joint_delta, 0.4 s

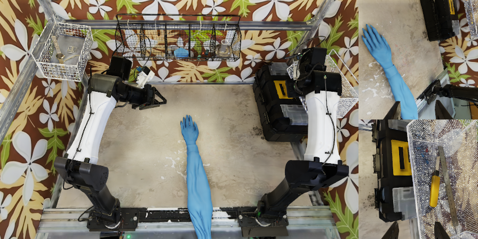R joints -9 98 121 -73 21 -16, 397 -423 359, 52 -44 -73, -13 -89 45, 38. L joints -12 99 115 -76 45 -15, 345 105 342, 19 -76 -62, -25 -65 72, 39. Camera -118 50 943, 54 -2 -84, -1 -100 1

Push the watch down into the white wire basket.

R505479511524522505501 L500500500500500500501
